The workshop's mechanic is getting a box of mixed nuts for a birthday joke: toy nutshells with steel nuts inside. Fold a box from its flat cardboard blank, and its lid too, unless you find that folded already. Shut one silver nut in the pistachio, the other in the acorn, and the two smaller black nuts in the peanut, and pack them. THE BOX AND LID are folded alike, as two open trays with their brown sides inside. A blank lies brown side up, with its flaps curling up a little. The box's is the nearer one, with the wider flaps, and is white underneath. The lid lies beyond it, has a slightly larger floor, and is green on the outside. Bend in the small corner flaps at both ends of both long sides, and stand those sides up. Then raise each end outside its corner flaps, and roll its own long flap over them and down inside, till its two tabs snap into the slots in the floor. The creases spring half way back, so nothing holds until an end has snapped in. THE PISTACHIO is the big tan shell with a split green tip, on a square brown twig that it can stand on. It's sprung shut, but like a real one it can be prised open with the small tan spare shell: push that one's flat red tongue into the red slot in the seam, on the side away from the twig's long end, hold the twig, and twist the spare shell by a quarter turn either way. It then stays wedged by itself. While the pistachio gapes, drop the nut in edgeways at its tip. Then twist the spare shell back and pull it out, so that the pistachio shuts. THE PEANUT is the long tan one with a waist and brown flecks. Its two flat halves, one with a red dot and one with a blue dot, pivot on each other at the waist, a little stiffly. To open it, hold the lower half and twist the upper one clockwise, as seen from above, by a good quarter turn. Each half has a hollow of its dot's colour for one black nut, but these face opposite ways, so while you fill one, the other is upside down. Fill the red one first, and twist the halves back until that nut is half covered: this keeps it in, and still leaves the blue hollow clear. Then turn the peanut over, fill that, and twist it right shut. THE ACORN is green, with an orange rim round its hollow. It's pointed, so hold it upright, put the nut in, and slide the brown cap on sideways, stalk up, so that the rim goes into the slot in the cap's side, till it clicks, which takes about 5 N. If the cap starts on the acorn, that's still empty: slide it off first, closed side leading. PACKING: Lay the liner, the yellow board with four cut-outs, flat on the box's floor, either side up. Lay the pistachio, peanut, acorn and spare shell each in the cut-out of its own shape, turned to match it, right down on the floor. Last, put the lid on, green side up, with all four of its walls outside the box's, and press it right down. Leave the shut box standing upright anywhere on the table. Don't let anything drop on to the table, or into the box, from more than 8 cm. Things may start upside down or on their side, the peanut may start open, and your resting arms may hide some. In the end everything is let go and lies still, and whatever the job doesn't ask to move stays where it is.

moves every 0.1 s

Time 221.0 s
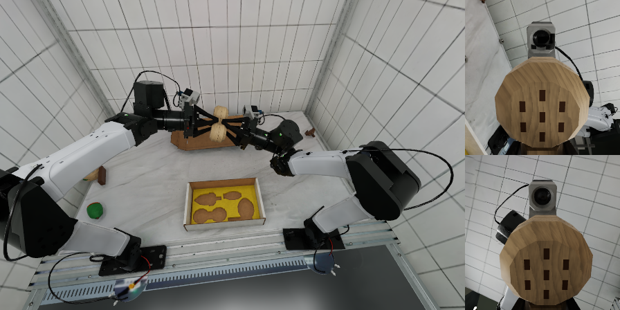C549 R491592356408470524476594525028 L487593361596520519525408470028

R501499499505501500490 L500500499494497501490
R501499499504501500490 L499499499494497501490
R501499499505501500490 L499499499494497501490
R501499499504501500520 L499500499495497501490
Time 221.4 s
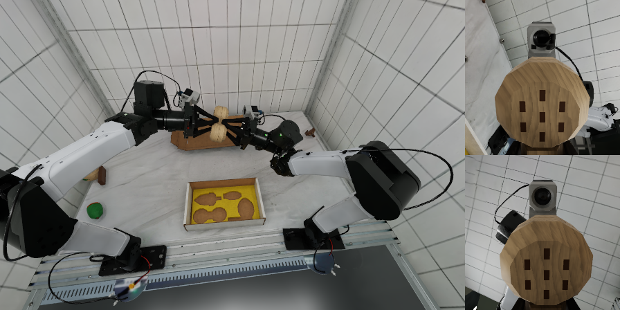C549 R491592356408470524476593526030 L487593361596520519525408471028

R501499499504501500520 L499500499494497500490
R501499499503500500515 L499499499496498500490
L500496498
L500495498
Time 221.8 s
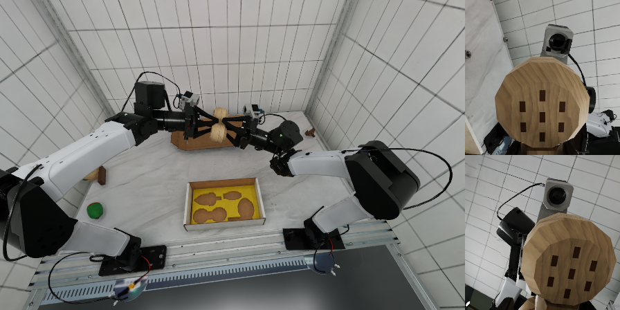C549 R491592355408468523476592532046 L487594361595522521526406478028

L500495498
R501501501497499500500 L500495498
R501501501497499500500 L500495498
R501501501497499500500 L500495498
R501501501497499500500 L500495498
R512505499497500500500 L500495498
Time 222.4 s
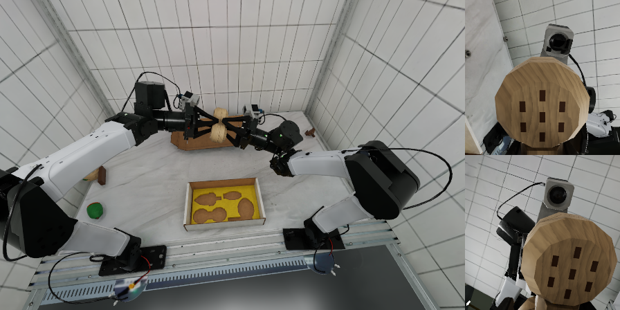C549 R491592355408469522476592531046 L487594361595522520526406478028

R523509496 L500495498
R532512495 L500495499503500500490
R536507493 L499494499503500500490
R532505509506506497500 L499494500503500499490
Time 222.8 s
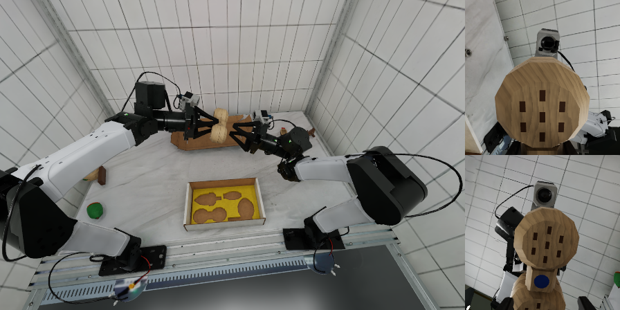C549 R500597355408470525478593530046 L487594361595523520527406478028

R527507526510512493500 L499495500503500499490
R522509540513517489500 L498481496505501502490
R518512547513519487500 L497467491507502506490
R516514552513519484500 L496460485510503510490
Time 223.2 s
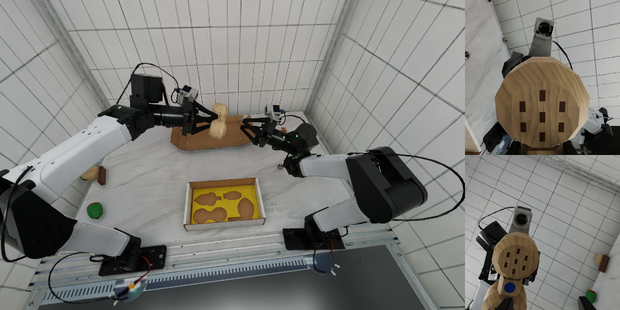C549 R507600366411474536491589544046 L487586360595524521529408473028

R517517553512520483500 L495467481510504514490
R521519554512521482500 L492492477508505520490
R523521554511521481500 L491510476507506525490
R531525559512523478500 L490531475508509531490
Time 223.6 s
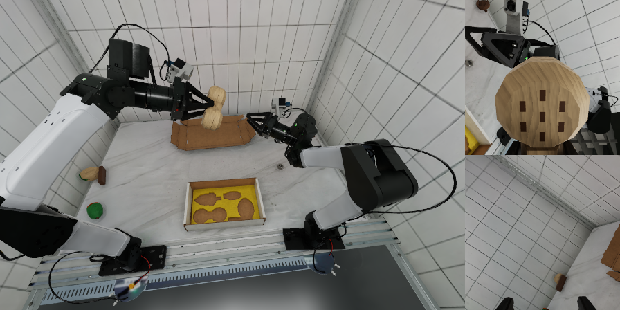C549 R513605382415482549515582555046 L485572352592533521540419456028

R537527562512524475500 L489545473510512535490
R543530562512524472500 L487556471511516537490
R547533560511523470500 L485560470512519538490
R550535555510521468500 L484562472513522537490
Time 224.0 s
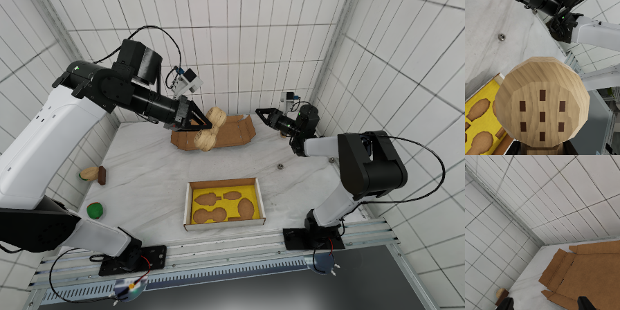C549 R526613400425493566546566559046 L482582342579559514554442439028

R553537551508520467500 L484562474514524536490
R556538546507518466500 L484565475514526534490
R559539542505516465500 L484569476513527534490
R561540537503514464500 L483572476512528533490
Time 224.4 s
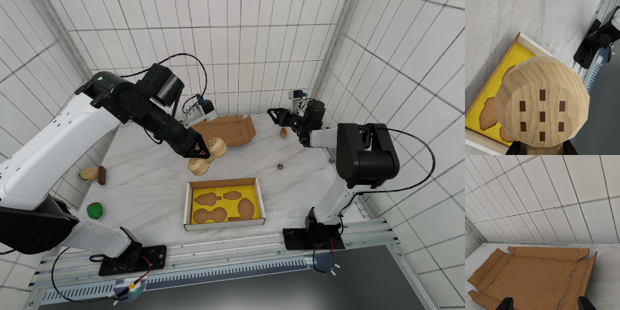C549 R544622415439507579574541553046 L480599333559581505549470418028

R563541532501512464500 L483569477513529530490
R564543526499510464500 L483569480511527526490
R565544521498508464500 L485568484510525523490
R566545515495506464500 L489564491509521518490
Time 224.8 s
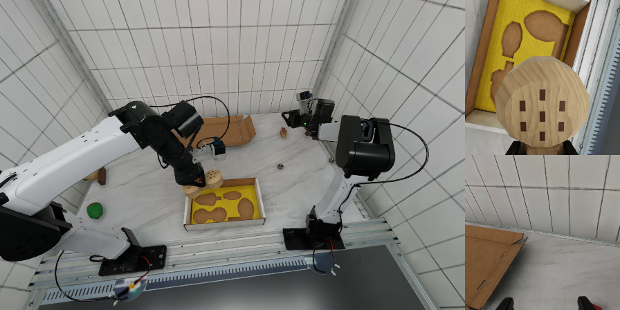C549 R565633424454523586589512545046 L477620325536593499528488405028

R567544511494505464500 L492560495508518514490
R565543505492502466500 L494554498507514511490
R562542500491500467500 L495549498506512509490
R557541494489499471500 L497542499505509507490
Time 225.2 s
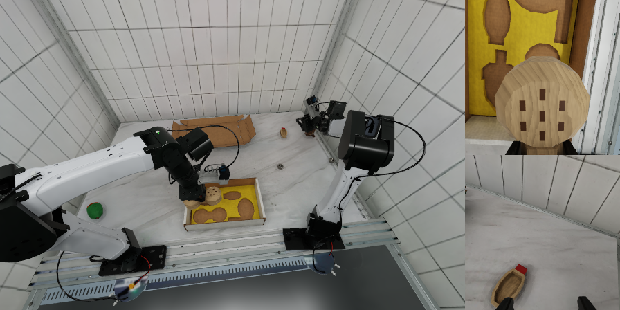C549 R586643428468539586590483541046 L476636323525597499514496401028

R553539491489497473500 L497537499504507506490
R545537489489497477500 L496530499502505505490
R540535489489496480500 L496527499501504504490
R531532489490496484500 L495522498500503504490
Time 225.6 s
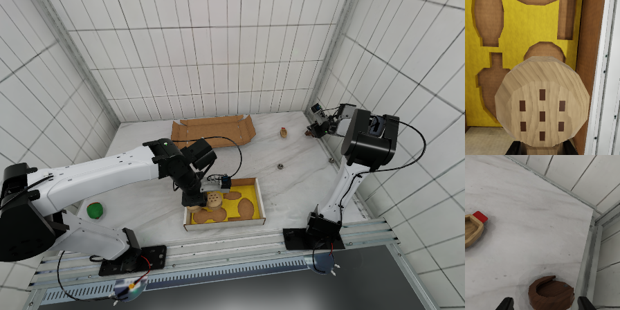C549 R602651426477550583583465544046 L476643323523597502508500400028

R525529490491497487500 L494519497499502504490
R519524491492497491500 L494515497499501504490
R516521492493498493500 L493513497498501505490
R512515494494499496500 L493512496498500505490
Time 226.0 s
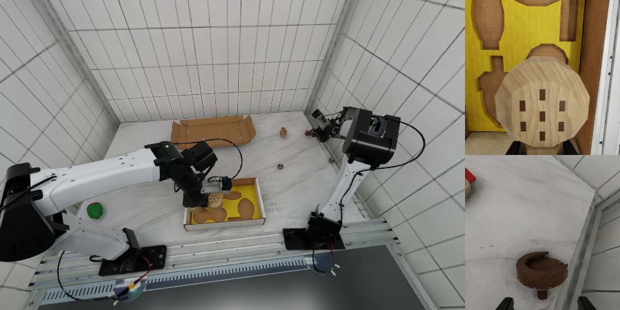C549 R608657424480556580577459548046 L477644323524597503507501400028

R509512495495500497500 L492512495497500505490
R506509496495500499500 L492512495497500505490
R505508496495500500500 L492512495497500505490
R504507496495501501500 L492512495497500505490
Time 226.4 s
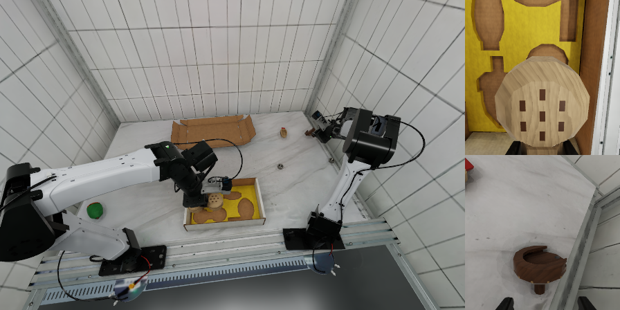C549 R609657424481557580575456549046 L477644323524597503507502400028

R503507496495501502500 L492512495497500505490
R503508496496501502500 L492512495497500505490
R503507496496501502500 L492512495497500505490
R503507496496501502500 L492511496497500505490
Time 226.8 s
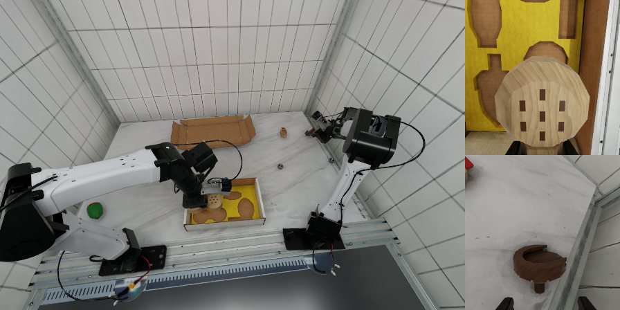C549 R609657424481557580575456549046 L476645323522597503506501400028

R503507496496501502500 L494508497497500504490
R503507496496501502500 L496506498498500503490
R502507497496501502500 L496504498
R502506497496501502500 L496503498
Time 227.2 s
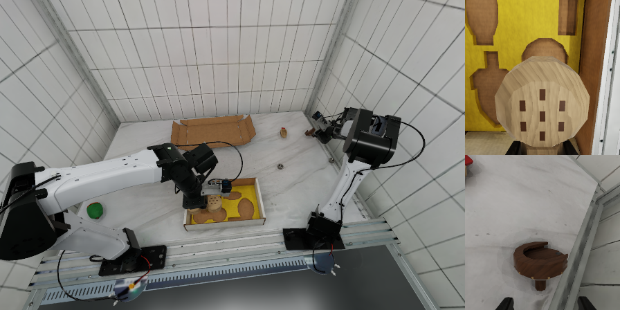C549 R610658423481558579576458550046 L476646322521598502506501400028

R501504498497501501500 L496503498
R500502498 L496503498
R500502499 L496503498
R500502499 L496503498
L496503498
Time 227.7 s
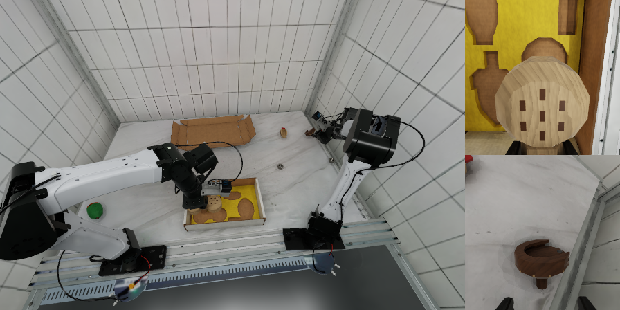C549 R610659423481559578576458550046 L476646322521598502506501400028

L497503498
L497502498
L498501499
hold
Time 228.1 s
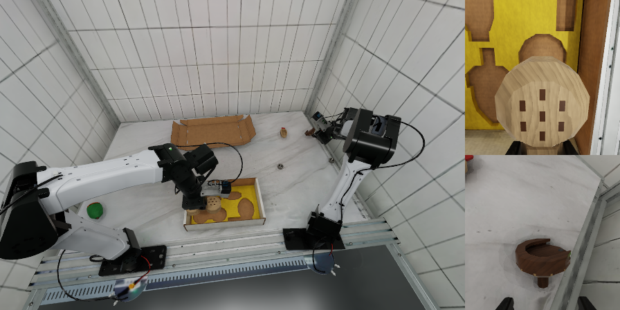C549 R610659423481560578576459550046 L475647322520598501506500400028

hold
hold
R498506508500499501526 L506508500
R496512516500498501526 L512516501500501499490
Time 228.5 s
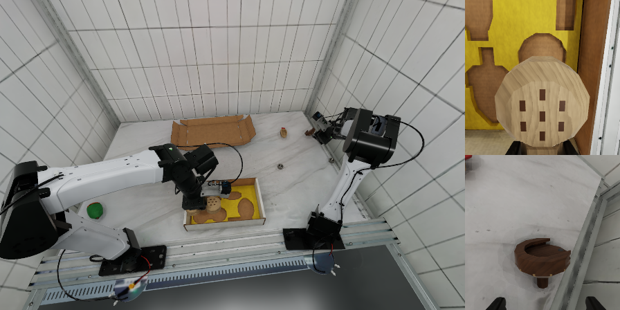C549 R610660424481560578576459550064 L475648322519598500506499400028

R494516520501498501515 L514523502
R492516520 L516526503501500497490
R491510518 L514523505502500495490
R494503517503499500500 L513519505502499495490
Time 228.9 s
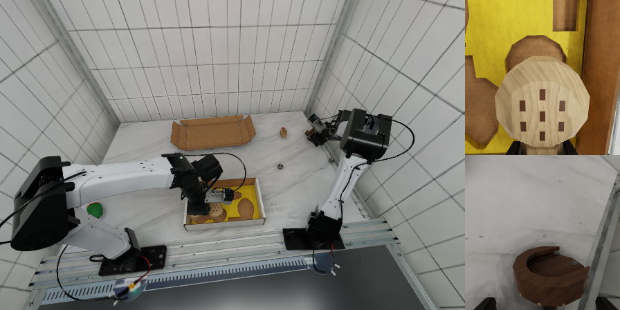C549 R609667428479562576576462552072 L476657321517599498504498400028

R497498515504499499500 L511515505502499495490
R498497511503500499500 L511508505502499495490
R497499510 L510506504502499495490
R495501511 L509504504501499496490
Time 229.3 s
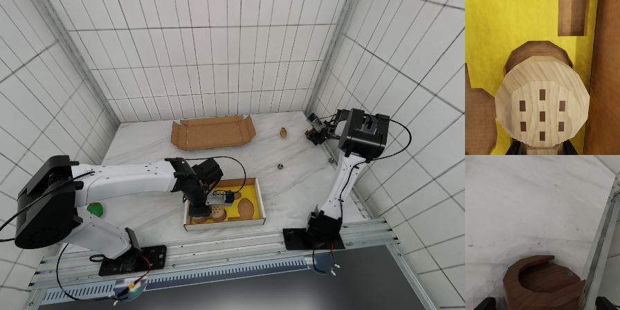C549 R609667431480561577576461552072 L477661322518598500504499400028

R495502512 L508505503501499497490
R496502510 L507504502500499497490
R497500507 L506506502500499497490
R497499505 L506507501500499497490
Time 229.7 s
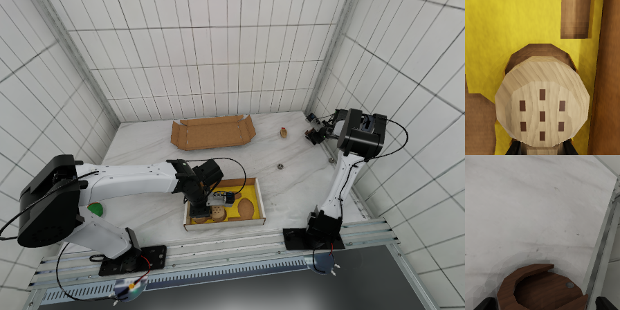C549 R608668432480561577576461551072 L478663322519598500504499400028

R497499504 L506507501500499497490
R497499504 L506504502500499497490
R497499504 L506501501
R497499504 L506501501
R497499504 L506501501
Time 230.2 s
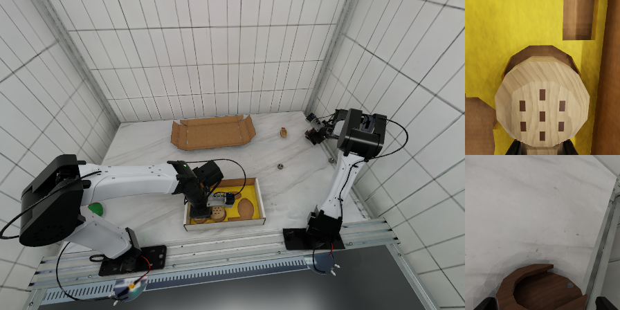C549 R608668433480561577576461551072 L478664322519598500504499400028

R497499504 L506501501
R497499503 L506501501
R498499502 L505501501
L503501500
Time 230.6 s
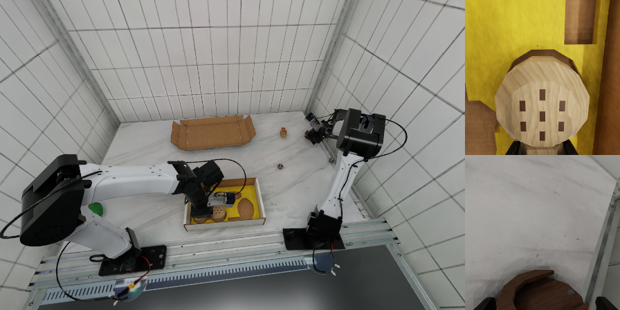C549 R608668433480560577576460551072 L478664322520598500504500400028

L503501500
L503501500
L503501500
L503501500
L503501500
L503501500
L502501500
L502501500
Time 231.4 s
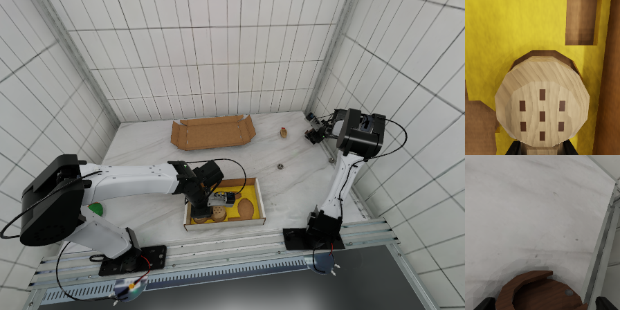C549 R608668434480560578576460551072 L479664322520598500505500400028

L502501499
L502501499
R500500500500500500492 L502501500500500499514
R500500500500500500492 L502501500500500499511
R500500499500500500484 L501500499500500499508
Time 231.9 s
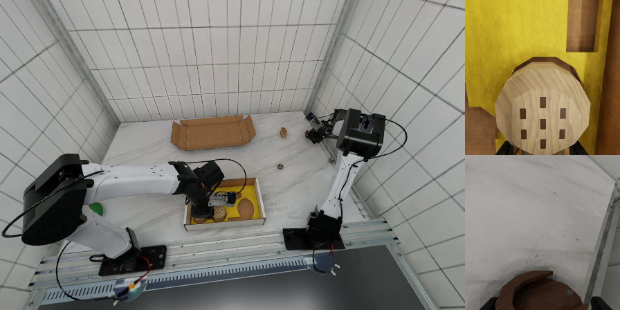C549 R608668434480560578576460551062 L480665323522598500505499400039

R500500500500500500484 L498499499
R500500499500500500484 L498498499
R500500499500500500484 L497498499
R500500500500499500492 L498498499
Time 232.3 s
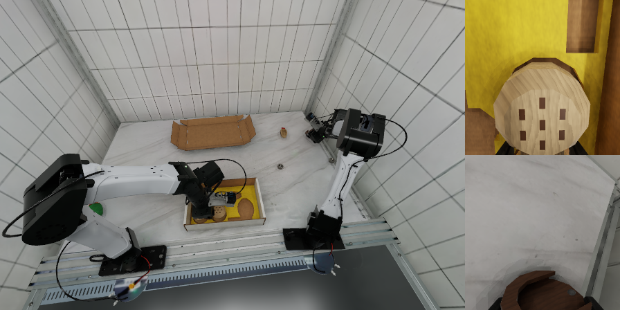C549 R608668434480560578576460551055 L480665323522598500505499400039

R500500499500500500492 L497498499
R500500499500500500492 L497498499
L497498499
L497485499
L497473499
L498461499
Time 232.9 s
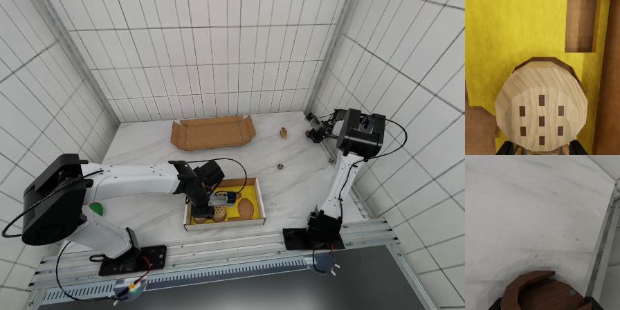C549 R608668434480560578576460551055 L480663323522598500505499400039

L497452499
L493452497
L488455494499499504500
L470468494497489506500
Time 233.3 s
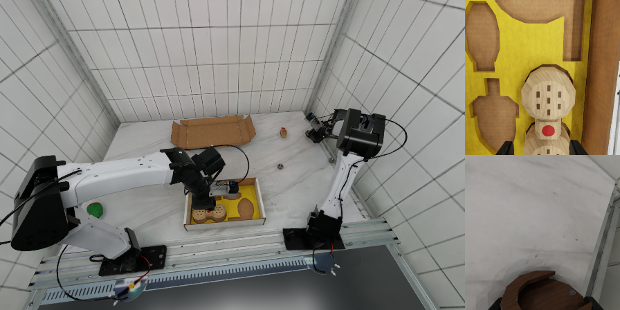C549 R608668434480560578576460551055 L482650324525597502506501400039

L454479495497479508500
L437489496497469509500
L426496497497463511500
L423501498497459513500
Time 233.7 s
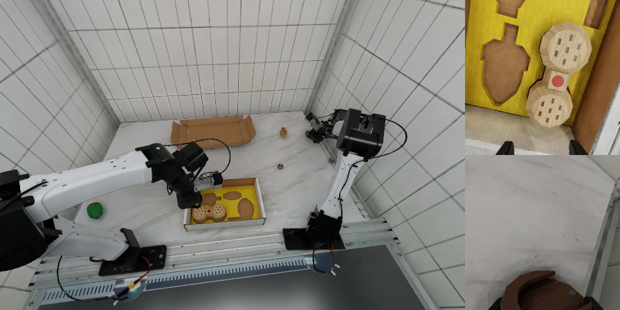C549 R608668434480560578576459551055 L466646324521598506535498406039

L423502498497458513500
L425502498497458513500
L424502497497459512500
L425502495496460513500
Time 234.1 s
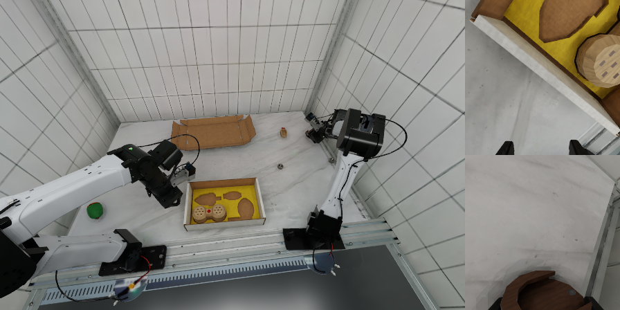C549 R608668434480560578576459551055 L445648326511599510572499431039

L425502494496460513500
L426501492495461513500
L427501491495462512500
L429501490495462512500
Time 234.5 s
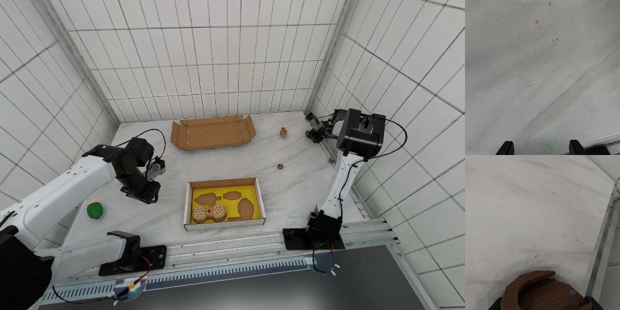C549 R608668434480560578576459551055 L422649327500600509595503470039

L430501490495463512500
L432501490494464512500
L433501490493464511500
L435499493494465511500
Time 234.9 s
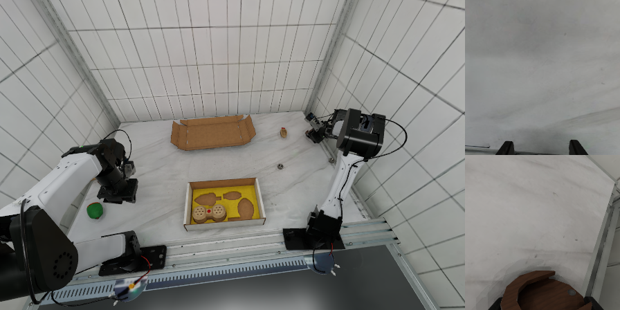C549 R608668434480560578576459551055 L401651324491600500599509512039

L437496497497466511500
L441493500498469512500
L444493500498470511500
L451494498497474510500
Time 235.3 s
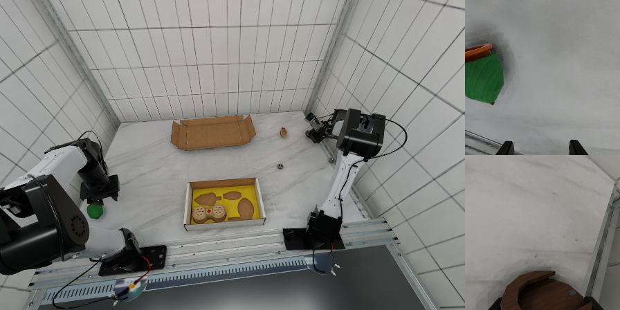C549 R608668434480560578576459551055 L384652324486599495588515545039

L455496497497476509500
L464497496497480509500
L470498495497483508500
L476497495497487507500
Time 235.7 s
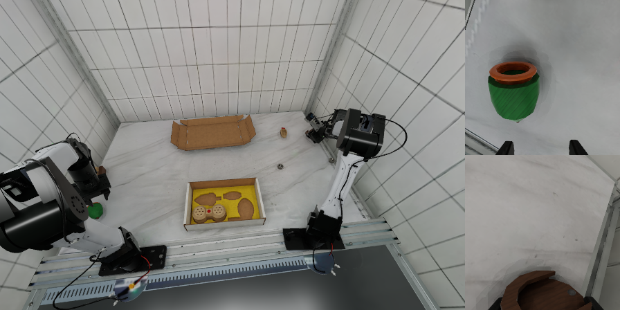C549 R608668434480560578576459551055 L375654324484598491577519562039

L479497494496490506500
L483495494496493506500
L486493494496495505500
L490492493496496505500
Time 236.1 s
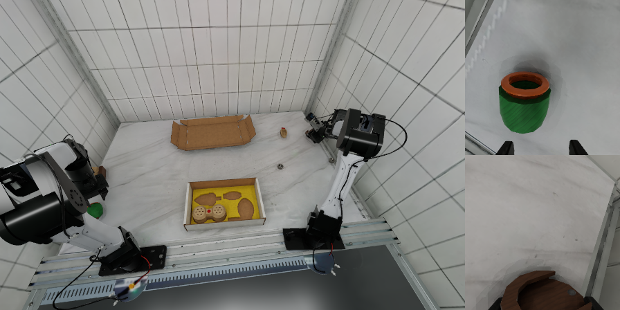C549 R608668434480560578576459551055 L372656324483598489572520567039

L491491493496497505500
L493491492496498504500
L493491492496499504500
L494492492496499504500
L494492492496499504500
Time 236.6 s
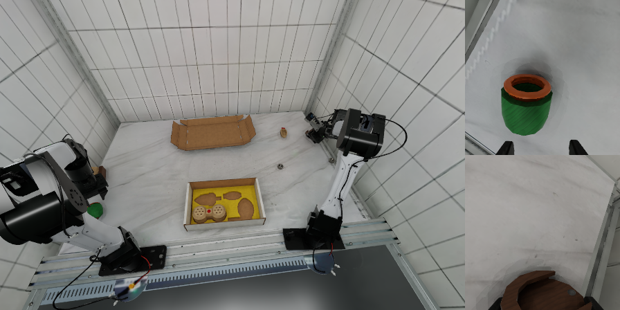C549 R608668434480560578576459551055 L371656325482598490571520568039

L494492492496499503500
L494492491496499503500
L494492491496500503500
L495492492496500503500
L495492492495500503500
L495492492495500503500
L495492492495500503500
L495491492495500503500
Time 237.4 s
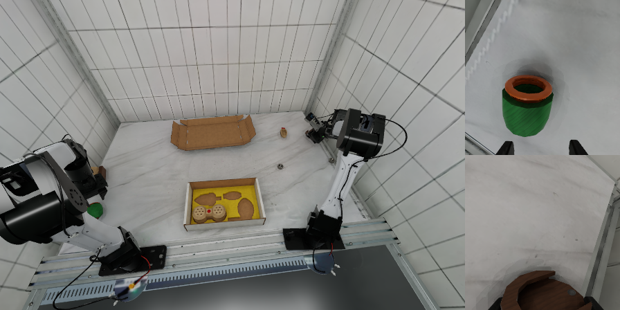C549 R608668434480560578576459551055 L371656325482598490570520568039

L495491492496500503500
L497493492496500502500
L498494491496500502500
L499494491496500502500
L499495491496500502500
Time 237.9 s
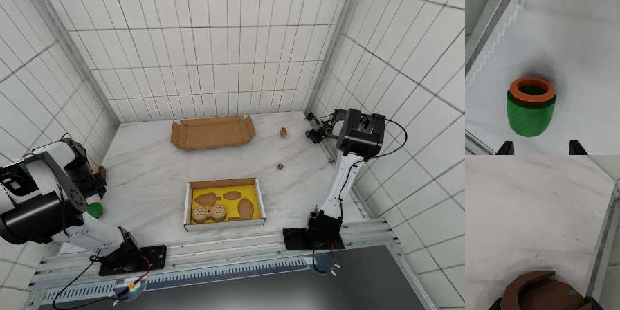C549 R608668434480560578576459551055 L370655325480597489570521568039

L499495491496500501500
L499495491496500501500
L499495491496500501500
L499495491496500501500
L499495491496500501500
L499495491496500501500
L499495493496500501500
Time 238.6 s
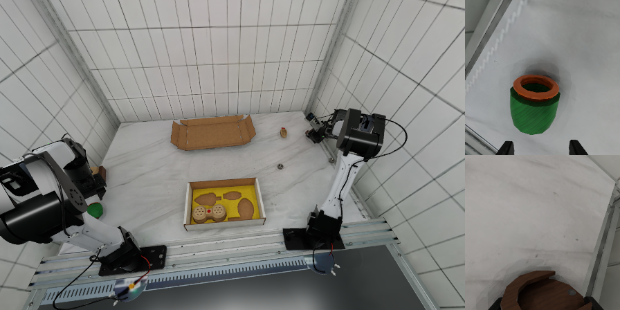C549 R608668434480560578576459551055 L370655324480597487570523568039

L499495495
L499496498
L500498498
L500498499
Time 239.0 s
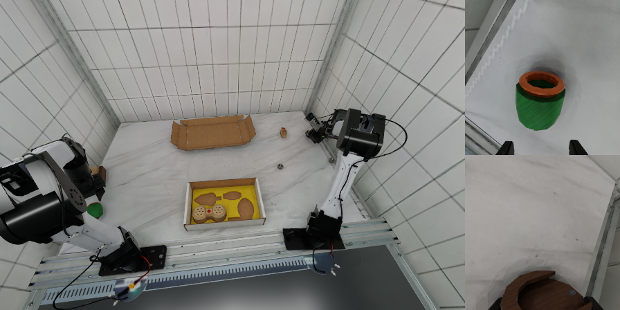C549 R608668434480560578576459551055 L370654323480597486570525567039

hold
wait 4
R500488500 L498509498501505501528
R500475500 L496519495501510501528
R498468498498498496490 L494526494501512501515
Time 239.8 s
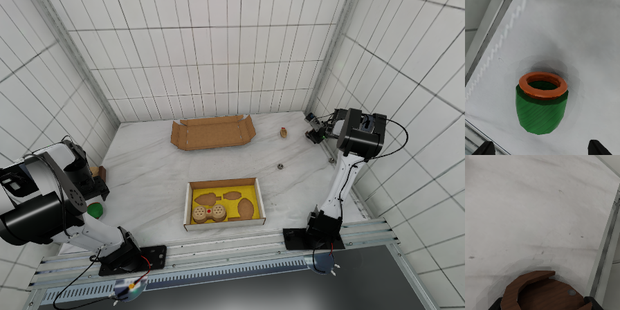C549 R607668431478563575576463553055 L370657321480597485572525565066

R498462499497496492490 L493527495502512502500
R496463496493491481490 L491523501503510502500
R492468492489487473490 L491521503504507503500
R489477485484484468490 L491519505504505502500
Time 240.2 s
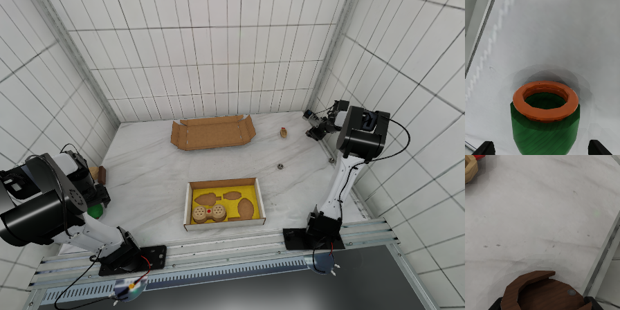C549 R604661427481574565566461564055 L368663319478597487577525559066

R489485480481483466490 L493520504503503501500
R493489477479483464490 L495516503
R496489476478484463490 L498513502
R498486476479484463490 L500509502
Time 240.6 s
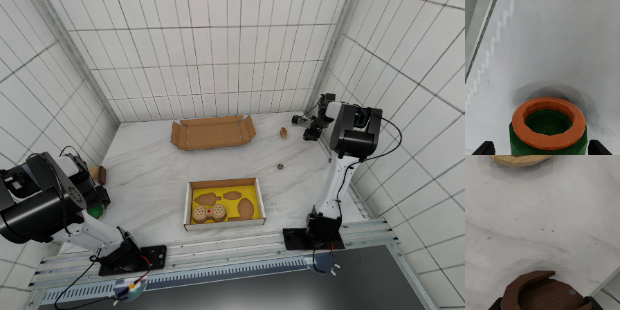C549 R598660420496591542540463584055 L366666320477597489577525559066

R498484477479484463490 L501508501
R499485477479484463490 L502508500
R500484478479484463490 L503508499
R500486478479484463490 L503508499
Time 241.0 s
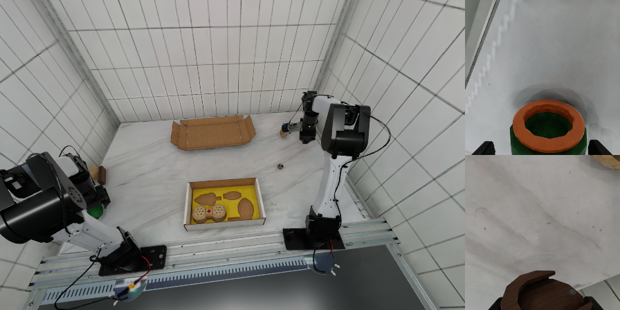C549 R592656412519596521513476596055 L366666320476597489577526558066

R501488478478484463490 L503508499
R502498480479485465490 L503508499
R503508483480487468490 L503508499
R507521491486492476490 L502507500
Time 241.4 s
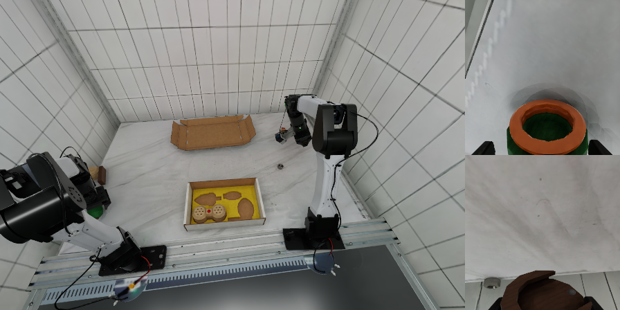C549 R588654407544589509493493600055 L366667319477597489577525558066

R510531496491495484490 L501504501
R511530500496498489490 L501502502
R509525506500498493490 L501501502
R507514511502499494490 L502501501
